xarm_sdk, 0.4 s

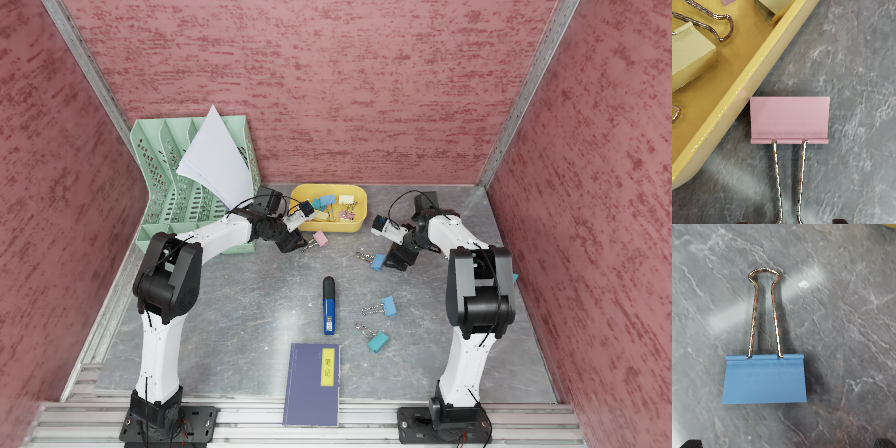R 420 -223 63, 24 41 -88, 89 -45 3, 77. L 474 40 54, 32 -54 -78, -85 -52 2, 37. Camera -117 -64 886, 61 0 -79, 0 -100 0
right.set_servo_cartesian([419.5, -223.0, 63.2, 178.1, -28.4, 64.4])
right.set_gripper_position(707)
left.set_servo_cartesian([474.4, 39.7, 54.1, 178.8, -39.2, -57.7])
left.set_gripper_position(343)

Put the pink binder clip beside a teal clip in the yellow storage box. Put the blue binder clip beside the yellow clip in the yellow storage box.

right.set_servo_cartesian([409.7, -220.5, 61.5, 181.0, -29.4, 63.6])
right.set_gripper_position(710)
left.set_gripper_position(331)
